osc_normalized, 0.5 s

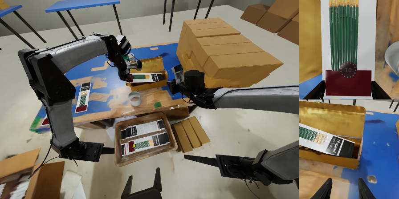R 413 -71 129, 78 45 -43, 50 -87 0, 43. L 454 215 124, 20 -9 -98, -95 -26 -17, 73. Camera 31 17 528, 52 8 -85, 8 -100 -4

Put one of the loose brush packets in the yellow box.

[0.000, 0.000, 0.000, 0.000, 0.000, 0.000, 0.10, 0.045, -0.084, -0.155, -0.023, 0.041, 0.005, -0.44]
